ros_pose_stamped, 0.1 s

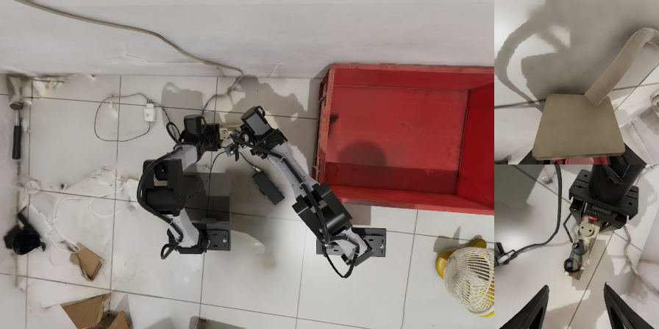R 358 95 137, 3 47 -88, 90 37 23, 62. L 376 217 27, 26 -31 -91, 96 5 26, 51. Camera 349 -30 1201, -8 12 -99, 0 -99 -12
right_pose: {position: {x: 0.3584, y: 0.0952, z: 0.1369}, orientation: {x: -0.516, y: -0.821, z: -0.216, w: 0.116}}
right_gripper: {position: 0.0621}
left_pose: {position: {x: 0.3758, y: 0.2169, z: 0.0266}, orientation: {x: 0.690, y: 0.694, z: -0.019, w: 0.206}}
left_gripper: {position: 0.0505}

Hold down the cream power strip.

right_pose: {position: {x: 0.3577, y: 0.1121, z: 0.1277}, orientation: {x: -0.482, y: -0.839, z: -0.218, w: 0.127}}
right_gripper: {position: 0.0620}
left_pose: {position: {x: 0.3681, y: 0.2139, z: 0.0307}, orientation: {x: 0.685, y: 0.698, z: -0.029, w: 0.204}}
left_gripper: {position: 0.0097}
